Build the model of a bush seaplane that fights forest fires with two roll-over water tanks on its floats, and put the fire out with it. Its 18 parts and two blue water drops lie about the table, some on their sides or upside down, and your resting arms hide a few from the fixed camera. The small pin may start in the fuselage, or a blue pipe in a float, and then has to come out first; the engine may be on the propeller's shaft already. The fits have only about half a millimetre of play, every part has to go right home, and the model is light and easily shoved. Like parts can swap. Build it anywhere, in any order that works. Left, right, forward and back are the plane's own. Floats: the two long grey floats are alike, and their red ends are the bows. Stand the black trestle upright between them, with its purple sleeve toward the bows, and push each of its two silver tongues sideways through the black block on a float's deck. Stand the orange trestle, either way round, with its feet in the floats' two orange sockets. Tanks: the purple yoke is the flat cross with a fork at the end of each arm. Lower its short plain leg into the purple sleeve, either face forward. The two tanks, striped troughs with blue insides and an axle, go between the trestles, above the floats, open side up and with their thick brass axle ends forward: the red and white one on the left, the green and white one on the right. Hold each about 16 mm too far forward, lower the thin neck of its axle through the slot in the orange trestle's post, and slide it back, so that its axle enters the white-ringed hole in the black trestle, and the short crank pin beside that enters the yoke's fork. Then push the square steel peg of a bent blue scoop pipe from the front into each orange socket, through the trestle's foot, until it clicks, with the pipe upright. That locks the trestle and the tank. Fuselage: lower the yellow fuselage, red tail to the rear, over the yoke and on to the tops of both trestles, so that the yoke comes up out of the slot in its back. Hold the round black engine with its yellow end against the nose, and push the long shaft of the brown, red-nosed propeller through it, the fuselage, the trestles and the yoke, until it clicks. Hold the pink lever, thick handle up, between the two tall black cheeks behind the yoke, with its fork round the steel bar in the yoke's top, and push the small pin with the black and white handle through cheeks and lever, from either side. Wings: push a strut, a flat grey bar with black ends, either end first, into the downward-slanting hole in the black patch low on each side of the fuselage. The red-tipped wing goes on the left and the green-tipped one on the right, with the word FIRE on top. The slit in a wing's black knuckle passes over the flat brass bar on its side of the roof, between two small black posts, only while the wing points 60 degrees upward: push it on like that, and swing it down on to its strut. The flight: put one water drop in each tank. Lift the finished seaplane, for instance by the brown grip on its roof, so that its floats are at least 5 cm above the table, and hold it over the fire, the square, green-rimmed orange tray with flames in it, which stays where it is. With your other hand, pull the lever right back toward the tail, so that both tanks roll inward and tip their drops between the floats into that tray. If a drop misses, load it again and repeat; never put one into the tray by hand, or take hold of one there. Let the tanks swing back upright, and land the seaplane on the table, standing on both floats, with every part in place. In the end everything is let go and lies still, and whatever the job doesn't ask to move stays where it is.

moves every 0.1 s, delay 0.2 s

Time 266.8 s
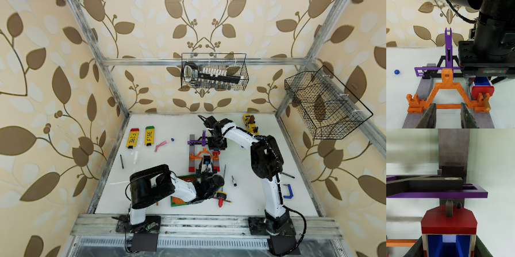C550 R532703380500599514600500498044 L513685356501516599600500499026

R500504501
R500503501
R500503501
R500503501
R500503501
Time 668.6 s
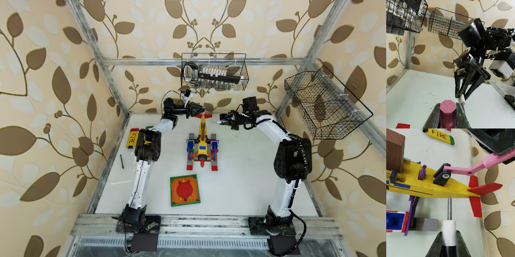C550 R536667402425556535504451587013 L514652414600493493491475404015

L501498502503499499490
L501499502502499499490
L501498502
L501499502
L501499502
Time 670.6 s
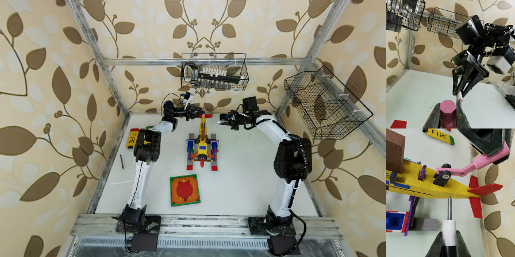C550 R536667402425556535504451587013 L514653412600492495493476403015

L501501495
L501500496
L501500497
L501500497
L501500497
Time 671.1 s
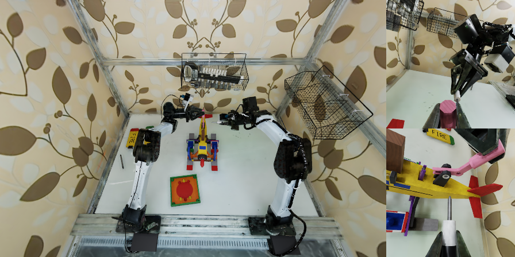C550 R536667402425556535504451587013 L514654411599491495493476403015

L501500497
L501500497
L501500498
hold
hold
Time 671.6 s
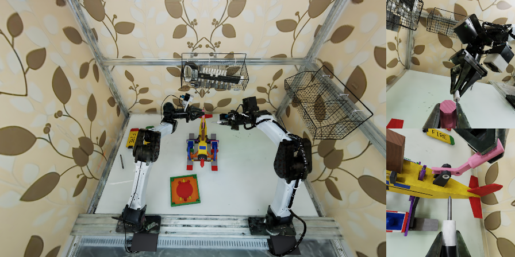C550 R536667402425556535504451587013 L514654410599491495493476403015

hold
L501500498
L501500497
L500500495
L500501494
L500502494
L500502494
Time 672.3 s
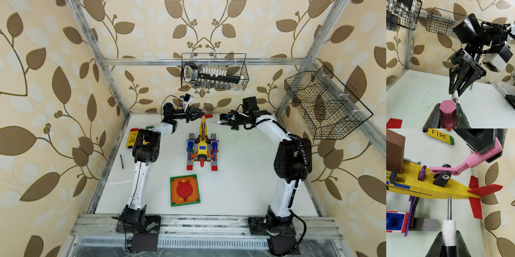C550 R536667402425556535504451587013 L514654409599491495493476403015

L499503495500501500490
L499503494
L500503495
L500504495
L500504496
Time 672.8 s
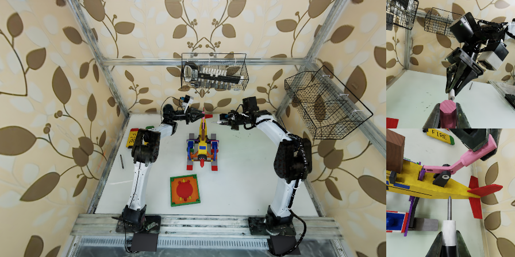C550 R536667402425556535504451587013 L514654407599491495493478403015

L500504496498502501490
L501504496498502501490
L500504497498502502490
L501504497498502502490
L501505497498502502490
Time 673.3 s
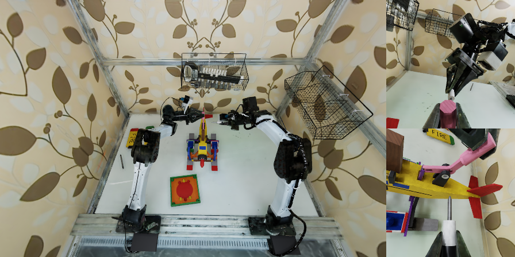C550 R536667402425556535504451587013 L514654407599490496494478403015

L501505497497503501490
L500505497497503501490
L500505497498503501490
L500505498498502501490
L500505498498502501490
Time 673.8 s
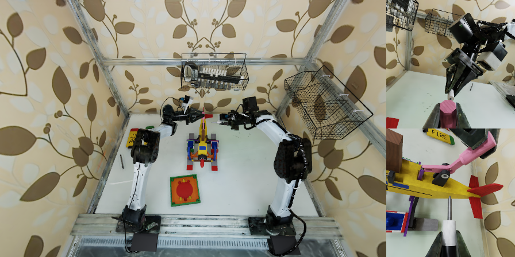C550 R536667402425556535504451587013 L514654407599490496494478403015

L500506498498502502490
L501506498498502502490
L500506499497501501490
L499505500
L499505500497500501490
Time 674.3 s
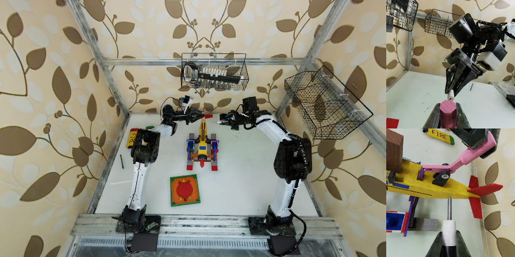C550 R536667402425556535504451587013 L514654407599490496494479402015

L498505501
L498505501
L498506501
L498506501
L498506501
L498505501
L498505501
L499505501
L499505501
L498505501
L498505501
L498505501
L499505501
L499505501
L499505501500500501490
L499504501502500500490
L499503500503500500490
L500503500504500500490
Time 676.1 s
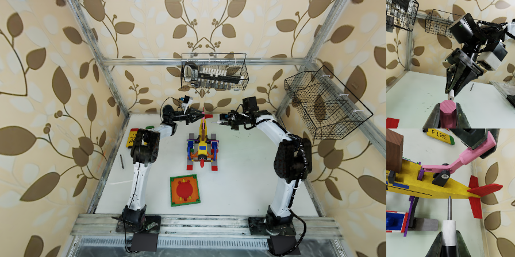C550 R536667402425556535504451587013 L514654407599490497495479402015

L500503500504500500490
L500503500503500500490
L500503500
L500503500
L500503500
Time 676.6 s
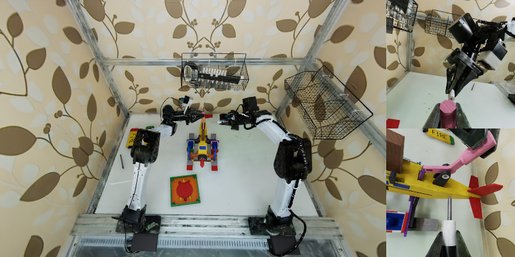C550 R536667402425556535504451587013 L514654407599490496495481402015

L500503500
L500503500
L500503500
L500503501
L500503501
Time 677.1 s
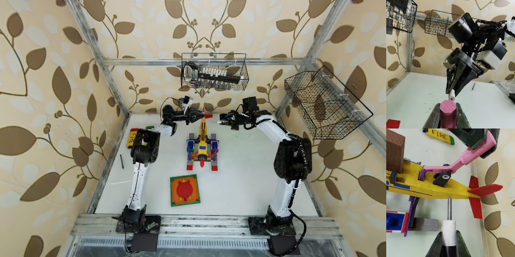C550 R536667402425556535504451587013 L514654407599490496495482402015

L500503501
L500503501
L500503501
L500503501
L499504501
L499505500499500501490
L499506500498500501490
L499507500495500501490
L499508500493500501490
L499509499492500501490
L499509500491500501490
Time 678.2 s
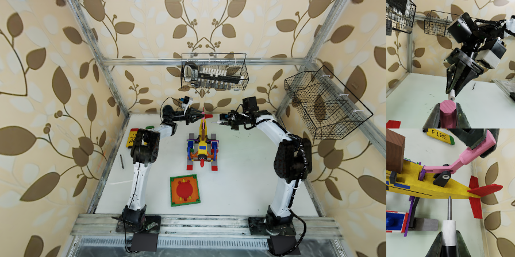C550 R536667402425556535504451587013 L514654406599490496495484402015

L499509500492500501490
L500509500492501502490
L500509500492501502490
L500509500492501502490
L500509500492501502490
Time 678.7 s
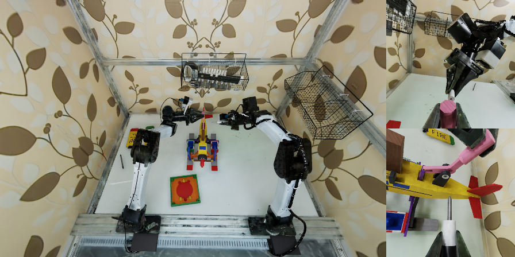C550 R536667402425556535504451587013 L513654406599489497495484401015

L500509500492501502490
L500509500492501502490
L500509500492501502490
L500509500492501502490
L500509500493501502490
L500509500494501502490
L500508500495501501490
L500508499496501501490
L500508499497501501490
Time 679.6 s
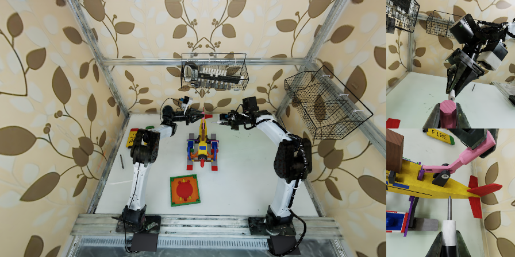C550 R536667402425556535504451587013 L513654407599490498496480402015

L500507499498501501490
L500507499
L500507499
L500507499
L500507499
L500507499
L500507499
L500507499501501501490
L500506498503501501490
L500507498505501501490
L500507497506502501490
L500508496505502502490
L500508496504502502490
L500508496504503502490
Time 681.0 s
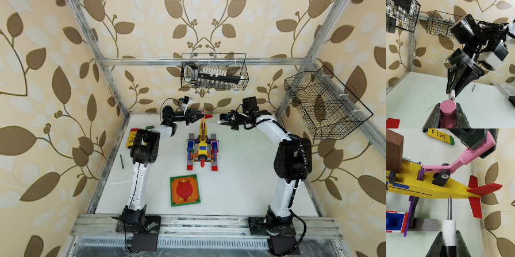C550 R536667402425556535504451587013 L513654407599489498496480402015

L500508496503503502490
L500508497503503502490
L500508497502503502490
L500508497502503502490
L500508497502503502490
L500508497502503502490
L500508497502503502490
L500508497502503502490
L500508497502502502490
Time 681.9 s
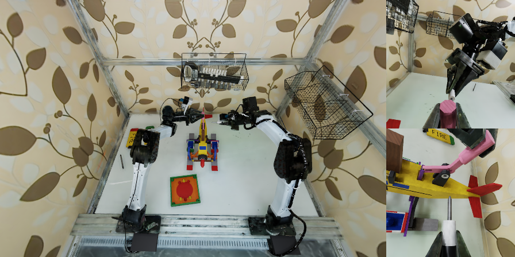C550 R536667402425556535504451587013 L513654406599490498496482402015

L500507498
L500500501503500499490
L500498502504499499490
L500498502504499499490
L500498503504499499490
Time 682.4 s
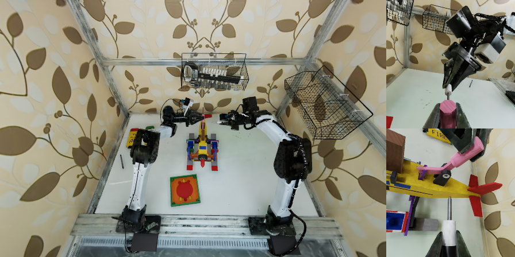C550 R536667402425556535504451587013 L514656405600492495493479402015

L500498503504499499490
L500498503504499499490
L500498503504499499490
L500498503504499499490
L500498502504499499490
L500499503503499499490
L501499503503498499490
L501499503502498499490
R498500500 L500499504501498499490
R497501500499500500490 L499499505500497499490
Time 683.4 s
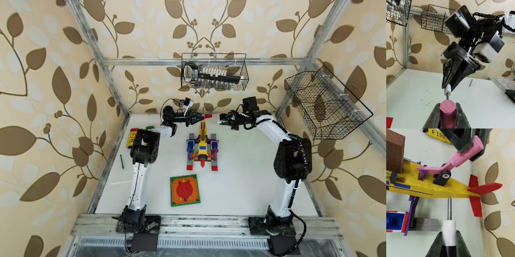C550 R536667402425556535504451587013 L514656404600492494493481402015

R493502501498500500490 L499499506499496499490
R489504501497501501490 L499498506499496499490
R487505502497501501490 L499498506499496499490
R488505503497502501490 L499498505499496499490
R492503505498502501490 L500498505499497499490
R494502506498503500490 L500498505499497499490
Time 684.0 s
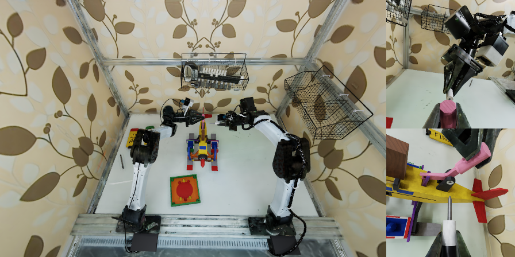C550 R532668401424557532503453588013 L514656404600492494493481402015

R494501507499503500490 L500498505499497499490
R493500507 L500498505499497499490
R493500507499502500490 L500498505499496499490
R493500507 L500498504499497499490
R496500507 L500498504499497499490
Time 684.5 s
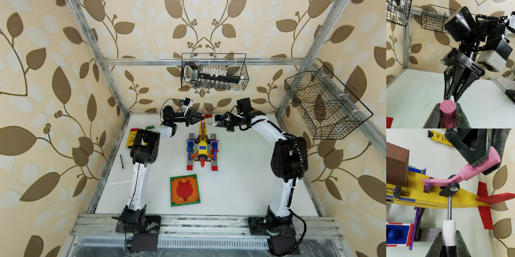C550 R529670401424557530503456590013 L514656405600492494493481402015

R498500505 L499498504499497499490
R500500506 L500498504
R501500506 L500498504
R500500506 L500499504
R500500506 L500498504
R501500506 L500498504
R501500506 L500498504
R500500506 L499498504
R500500506 L499498504
R501500506 L500498503
R501500506 L500498503
R500500506 L500498503
R500500507500503500490 L499498504
R500500508500504500490 L500498504498497499490
R499499509500504500490 L500498503497498499490
R498498510501505500490 L500497503497498499490
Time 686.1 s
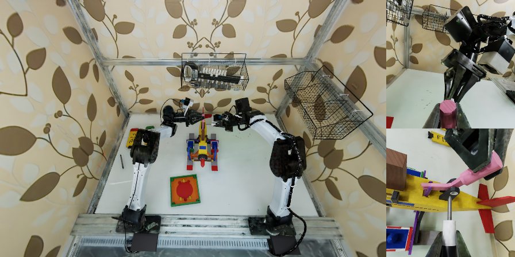C550 R528670401424557530503457590013 L514656405600492495493480402015

R498498510501504500490 L500497503498498499490
R498498509501504500490 L500497503
R499498509501503500490 L500497503
R499498508501503500490 L500497503
R499498508501503500490 L500497503
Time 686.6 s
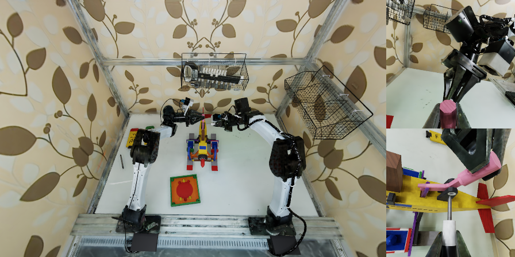C550 R527670402425558531505458590013 L514657405600492495494478403015

R499498507501503500490 L500496503
R500498507502503500490 L499496502
R500498507 L499496502
R500498507 L500496502
R500498506 L500496502
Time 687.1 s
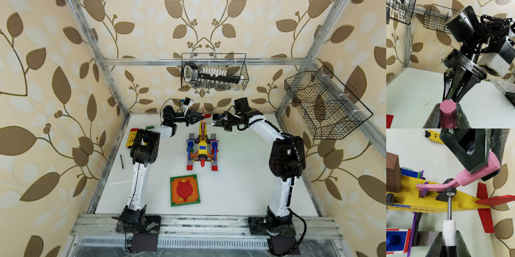C550 R527670402425558532505457590013 L514657405600492495494478403015

R500499506 L500496502
R500499505 L500496502
R500499505 L500496502
R500499505 L499496502
R500499505 L499496501
R500499505 L500497501
R500499504 L500496501
R500500503 L500497501
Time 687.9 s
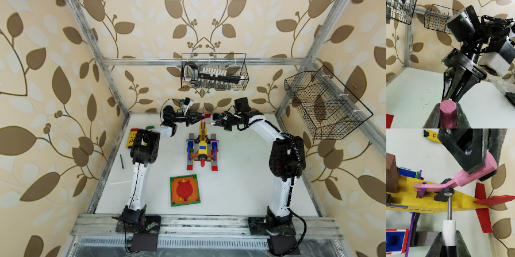C550 R527669403425557533506456590013 L514657406600492496494477403015

R500500502 L499496501
R500500502 L500497501
L500497501
L500496501
L499496501
L499496501
R500501501 L499497501
R500501500499500500490 L500497502502499501490
R500502498 L499497502
R501503497498500499490 L499496502503500502490
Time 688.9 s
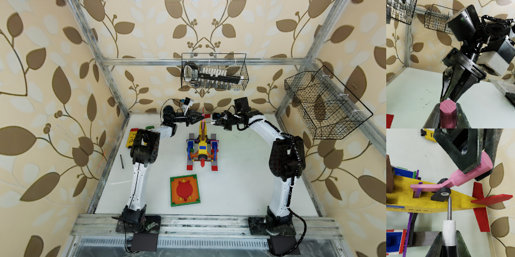C550 R527669404425557534507456590013 L514657406600492496494477403015

R501504496497500499490 L499495501504500501490
R501504495497500499490 L499495500505501501490
R501504495496499499490 L498494499505501500490
R501504495497499499490 L498494499505501500490
R501503495497499499490 L498494499505500500490
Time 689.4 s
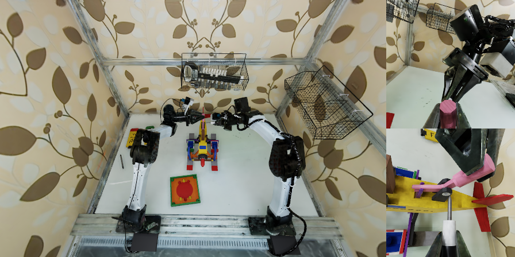C550 R527669404426558534507456590013 L514657406600493497495475403015

R501503497 L498494499505501500490
R501502497 L498494499505501500490
R501502497 L498494499505501500490
R500502497 L498494499505500500490
R501502498 L498494499505500500490
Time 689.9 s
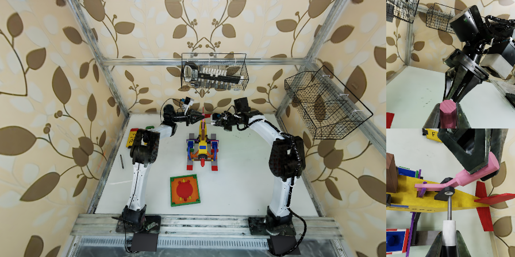C550 R527670403426558533507458590013 L514657406600493497495476403015

R501501498 L498494499505500500490
R500501498 L499495499505500500490
R500502498 L498495499505500500490
R500501498 L498495499505500500490
R500501498 L498495499504500500490
R500501498 L498495499504500500490
R500501498 L498495499504500500490
R500501498 L499494499505500500490
R500501498 L499494499504501500490
L499494499504501500490
L500494499504501500490
L500494498504500500490
